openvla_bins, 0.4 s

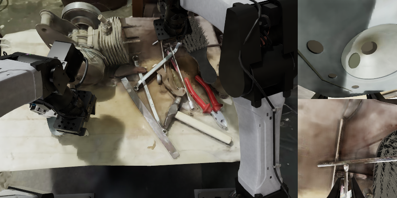R 66 -193 689, -4 19 98, 97 -23 8, 19. L -164 63 566, 15 45 88, 20 -88 42, 58. Camera 569, 2 -44 -90

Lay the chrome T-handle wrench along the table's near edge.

128 128 128 128 128 128 49 77 122 130 128 129 127 155
